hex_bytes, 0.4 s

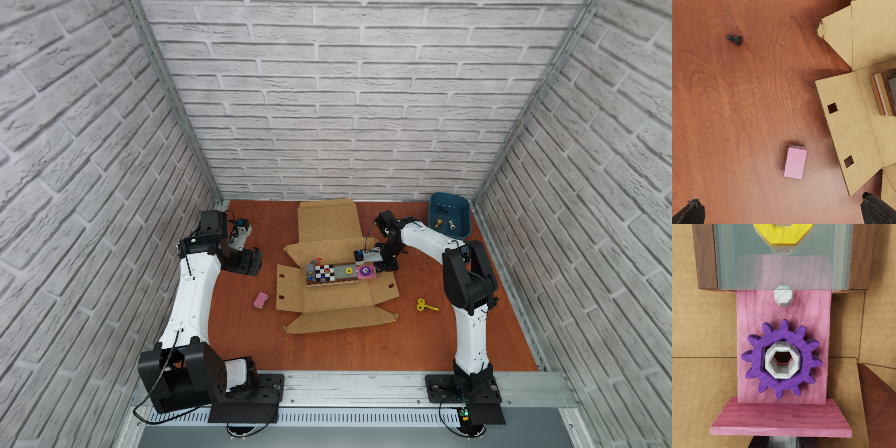R 159 859 493, -24 97 -2, -10 0 99, 15. L -263 699 418, 7 91 41, 98 0 -17, 85. Camera 901, 1 78 63, 100 -1 0

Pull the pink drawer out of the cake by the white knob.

7B98006CF80D77380BFFF80080080080080080018B
